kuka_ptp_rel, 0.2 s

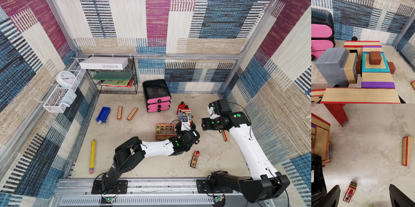R joints 9 73 79 -73 4 8, 278 -275 227, 39 -1 -92, 1 -100 1, 75. L joints -69 118 84 12 -54 -30, 324 -154 184, 94 -22 -25, -17 -96 22, 63. Camera -105 47 911, 63 -1 -78, -1 -100 1

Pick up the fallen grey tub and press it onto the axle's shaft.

R: PTP_REL {A1 0.05, A2 -0.05, A3 -0.04, A4 0.04, A5 0.09, A6 -0.18}
R: GRIP(73.8)
L: PTP_REL {A1 -0.12, A2 -0.02, A3 -0.91, A4 1.68, A5 -0.28, A6 -0.94}
L: GRIP(22.2)
